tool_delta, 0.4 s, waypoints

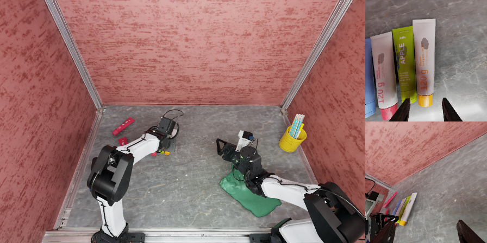R 193 736 478, -36 28 89, 78 62 12, 76. L -71 827 528, 9 88 47, 98 0 -18, 40. Camera 898, 0 77 64, 100 -1 0

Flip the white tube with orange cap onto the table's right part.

R500500500500500500499 L493504540501500498499
